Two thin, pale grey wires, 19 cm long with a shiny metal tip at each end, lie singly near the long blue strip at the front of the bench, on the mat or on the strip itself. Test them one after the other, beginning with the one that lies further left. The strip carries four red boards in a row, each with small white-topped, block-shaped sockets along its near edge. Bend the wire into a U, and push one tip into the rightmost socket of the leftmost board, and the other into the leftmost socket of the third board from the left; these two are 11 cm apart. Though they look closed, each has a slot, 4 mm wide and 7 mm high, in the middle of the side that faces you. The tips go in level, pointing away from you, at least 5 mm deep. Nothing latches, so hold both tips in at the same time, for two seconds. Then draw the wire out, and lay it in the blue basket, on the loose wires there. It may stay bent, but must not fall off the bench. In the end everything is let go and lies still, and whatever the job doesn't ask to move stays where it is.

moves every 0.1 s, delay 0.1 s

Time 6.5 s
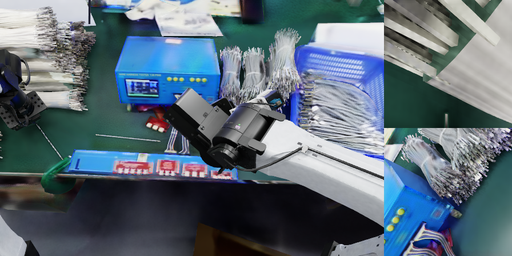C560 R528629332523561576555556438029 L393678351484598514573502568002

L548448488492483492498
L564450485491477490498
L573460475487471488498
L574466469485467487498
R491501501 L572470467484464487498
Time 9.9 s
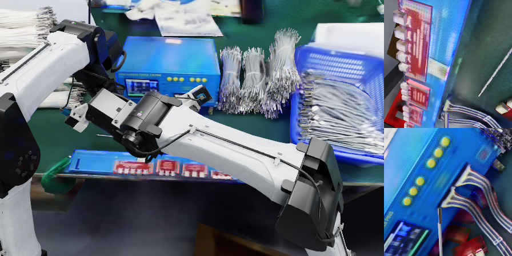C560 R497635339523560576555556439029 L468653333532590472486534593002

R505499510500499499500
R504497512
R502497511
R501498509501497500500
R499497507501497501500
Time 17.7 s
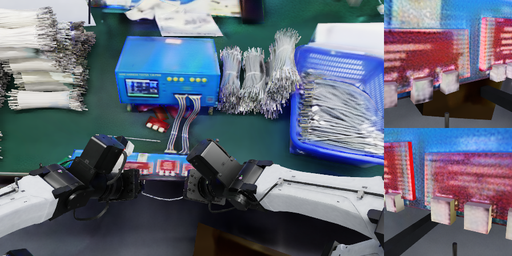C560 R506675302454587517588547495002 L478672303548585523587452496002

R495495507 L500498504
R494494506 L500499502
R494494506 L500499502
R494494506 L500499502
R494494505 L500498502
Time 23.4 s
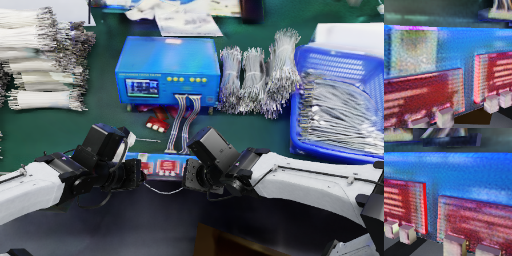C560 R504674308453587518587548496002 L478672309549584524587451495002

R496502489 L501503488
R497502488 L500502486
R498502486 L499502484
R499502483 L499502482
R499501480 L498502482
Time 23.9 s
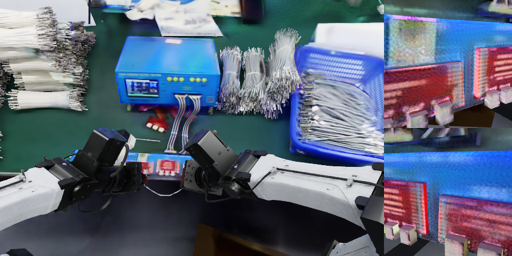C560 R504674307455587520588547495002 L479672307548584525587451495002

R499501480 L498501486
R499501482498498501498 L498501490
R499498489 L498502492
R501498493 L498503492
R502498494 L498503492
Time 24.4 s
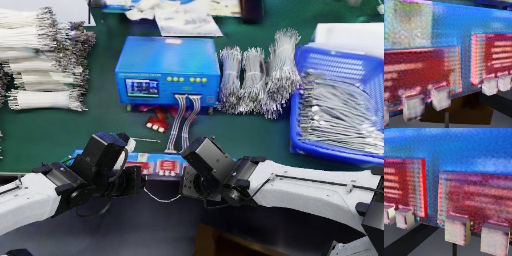C560 R503675304455587519588547496002 L479672305549583525587451495002

R502498494 L498503492
R501497495 L498502493
R499497497 L498501495
R499499499 L498501497
L499501498
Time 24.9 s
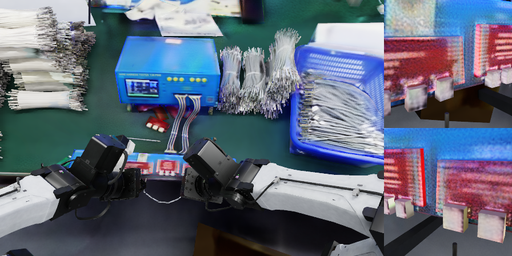C560 R504674302454587519588548495002 L478672303549584524587451496002

hold
hold
hold
hold
L500500500500500500527
L500500500500500500527
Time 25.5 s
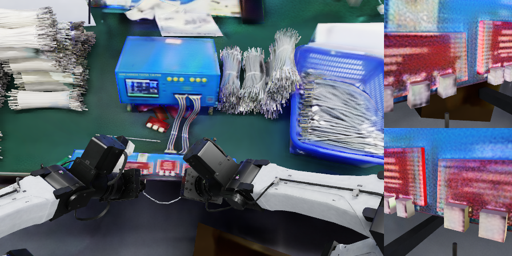C560 R504674302453586519588548495002 L478673303548584524587451496009

L500500500500500500518
hold
hold
hold
L496492498
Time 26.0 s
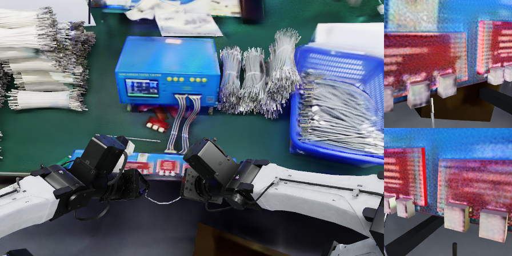C560 R504674302453586519588548496002 L478673303548584524587451496028

L491485496
L481473502498492502500
L473466508496485504500
R506485501 L471470520492477506500
R512470503 L471478527490471508500
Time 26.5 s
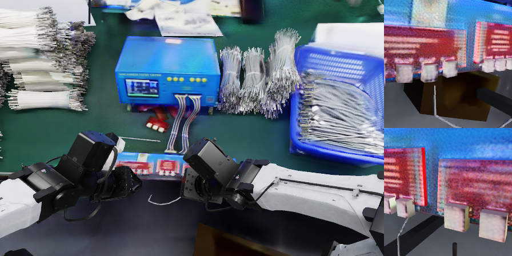C560 R504674302453586519588548495002 L474665303546585526587451503028

R521443505 L472490529488468510500
R527422509 L471496529486466510500
R536414511500500500498 L471495531487464510500
R545419508498499497498 L471493533488463510500
R562442509496500495498 L471492533489463511500
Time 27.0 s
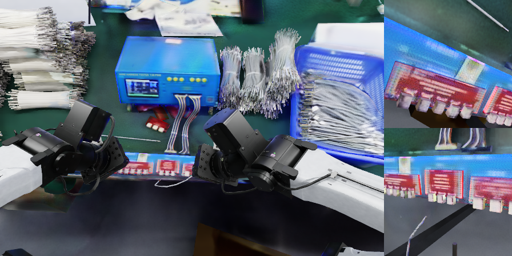C560 R512644309448582525584554495002 L464659316525593528581464546028

R572459512496501494498 L470493532488463511500
R581479517496503494498 L469493530488463511500
R581487520498502496498 L468494529488463511500
R578491524500501498498 L468495527488463512500
R575490527502500500498 L467496526487463512500
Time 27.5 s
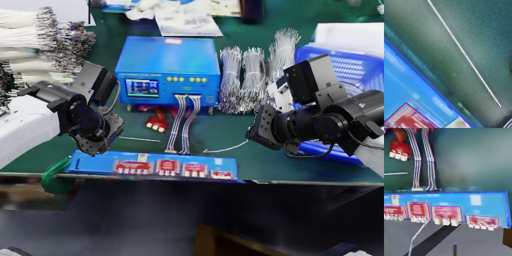C560 R545633323456584531584550482002 L457655331505597523557478579028

R571489530503500501498 L467506525486462512500
R570491533504499502498 L466514524486462512500
R569491534504499502498 L468529517487468511500
R569490535505500503498 L472538512488474510500
R568489536505500503498 L478535505491481508500
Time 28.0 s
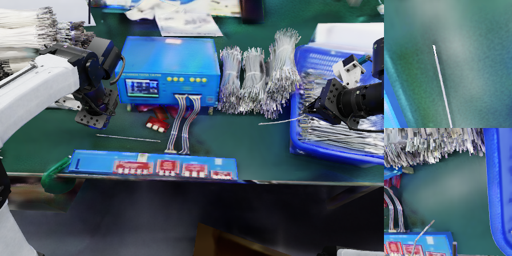C560 R578630339460582540581552474002 L448662342489599508522495597028

R569490536505501503498 L483527505494486506500
R569491537504502503498 L487514505497491505500
R570492536504503504498 L490506505499494504500
R569496536503503504498 L491503505499496503500
R569500534502503504498 L492502503499497503500
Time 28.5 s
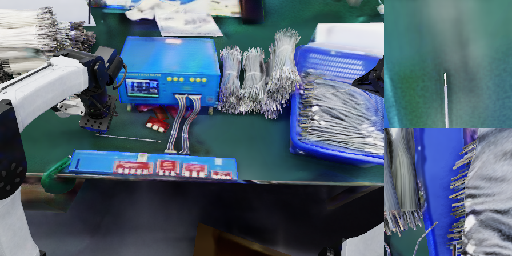C560 R611627357464579550578554470002 L446668342486599502512500599028

R556526525496500504498 L492503503499498503500
R543551515490497504498 L492503502499498503500
R519565501485494504498 L492503501498498503500
R506566494485492502498 L494502500498499502500
R497550490488492500498 L497501499
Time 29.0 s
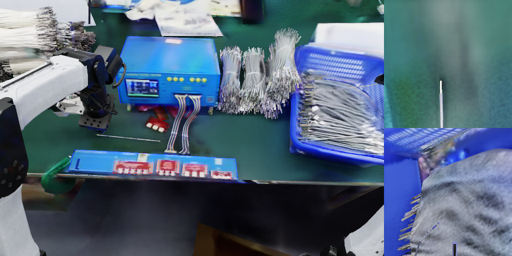C560 R630644366463582544577553465002 L444669344484599502510500599028

R496539491490493499498 L499500497
R497531494492495499498 L500500497
R498530496493496500498 L500500498
R498524496494497501498
R498518496495497501498
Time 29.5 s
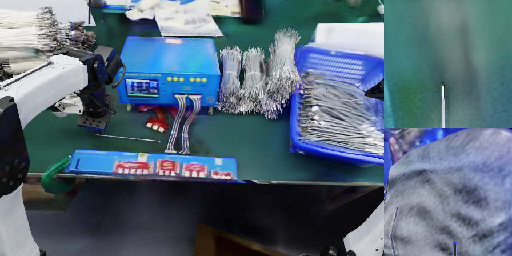C560 R630652364463586536580549465002 L444669343483599500510501600028

R498514497496498502498
R497512497497498502498
R497512497497498502498
R497512497496498502498
R497511497496499502498
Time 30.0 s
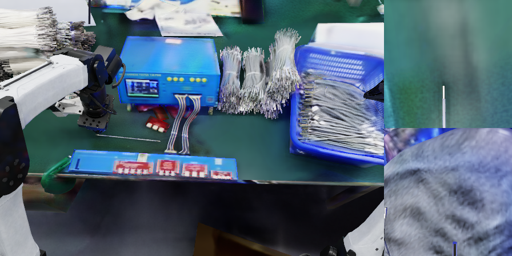C560 R630653364463586535581548466002 L444669343483599500510501600028

R497508497497499502498
R498500499
R499496499
R499496500
R500496501
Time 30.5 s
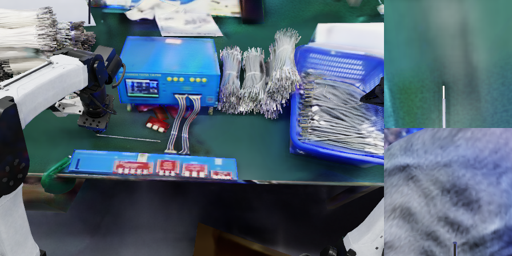C560 R629657363461587532580549465002 L444669343483599500510501600028

R501496501
R501496501
R500497501
hold
R500498500
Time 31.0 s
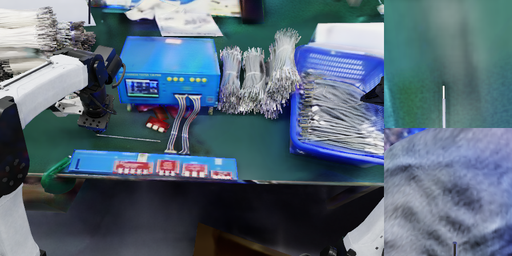C560 R629656363462587532580549465002 L444669343483599500510501600028

hold
R500498500501501500527 L501500500500500500492
R500498500501501500527 L501500500500500500492
R500498500500500500518 L500500500500500500495
hold
hold
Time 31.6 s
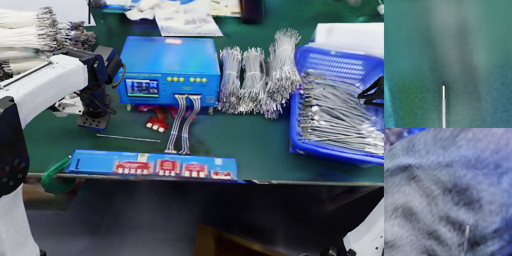C560 R629656363462587532580549465027 L444669343483599500510501600020

hold
R500490498
R499483495
R496470491501501500500
R492460487502502499500
R491454485502502499500
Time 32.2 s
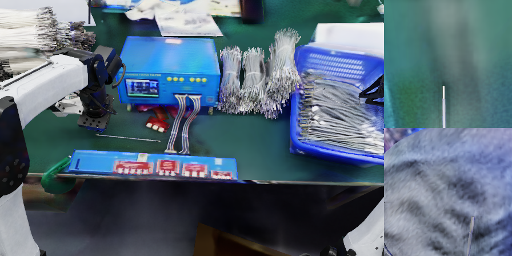C560 R628653362461587532580549465027 L444669343483599500510501600020

R481456484504505498500 L500503499
R470465483504507499500 L500506499
R465476485504508499500 L500508498
R463482492506509498500 L500514497
R466487498508511496500 L499519495
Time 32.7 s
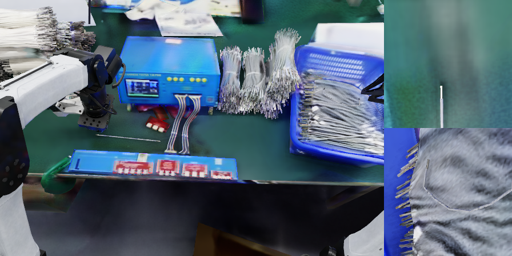C560 R616638353464586537578549462027 L444670343483599501510501600020

R469492498508512496500 L499520495
R471491500509513495500 L499519497
R473490502509513495500 L500517499
R475491502509513495500 L500515500
R486493505507511496500 L500512499
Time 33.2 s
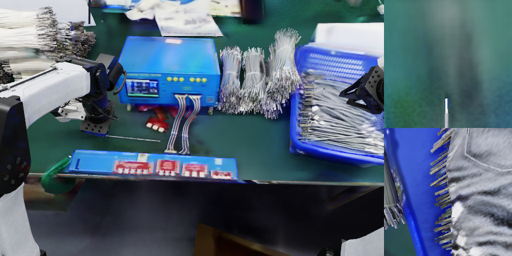C560 R600635349469584544576550458027 L444674342483599501510501600020

R490494505506511496500 L499510498
R494496505506510496500 L499509497
R492498502505510497500 L499510496
R492496502505508497500 L499509496
R495495504505507497500 L499509496
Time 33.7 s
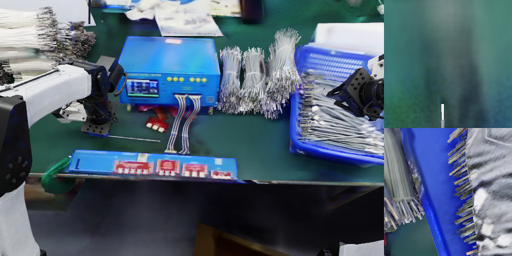C560 R592634347475583550574550454027 L444676343483599501510500600020

R499496505505506497500 L499508497
R500498504504506497500 L499508496
R500499504504505497500 L499508496
R498498503504505497500 L499508496
R497497503504505497500 L499508496
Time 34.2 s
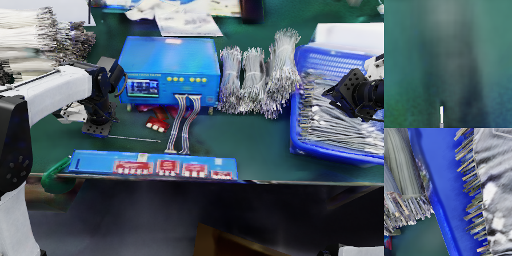C560 R589633347478582553572550452027 L444677343483599502510500600020

R499497504504505497500 L499508495
R503497505504504497500 L499508495
R506498505503504498500 L498507495
R506499505503503498500 L498506496
R506499505503503498500 L499506496
